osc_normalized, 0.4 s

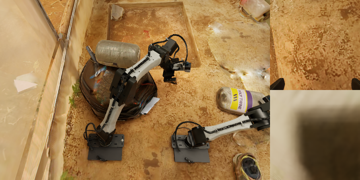R 148 -638 45, 41 23 -88, 42 -91 -4, 93. L 336 -160 162, -5 -58 -81, -97 21 -10, 94. Camera -195 48 957, 48 3 -88, 2 -100 -2

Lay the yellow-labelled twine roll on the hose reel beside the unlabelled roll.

[0.102, 0.168, 0.016, 0.119, -0.047, 0.034, -0.99, -0.001, -0.001, 0.001, 0.000, 0.000, 0.000, -0.99]
